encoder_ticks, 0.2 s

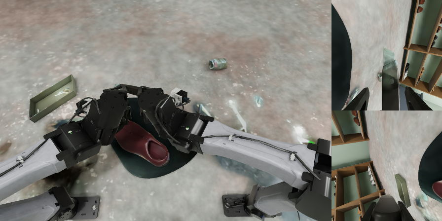R joints 59 94 73 -4 31 111, 320 57 247, 83 40 -39, -40 -5 -91, 32. L joints -48 69 52 -13 -37 -115, 319 124 240, 90 -11 -41, 42 3 91, 53. Camera -4 1 724, 48 -3 -88, -1 -100 2
2722,3120,2878,1997,2399,3311,32,1498,2838,2638,1895,1633,740,53

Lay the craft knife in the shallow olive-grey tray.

2721,3120,2878,1993,2398,3309,0,1514,2867,2640,1948,1670,768,53
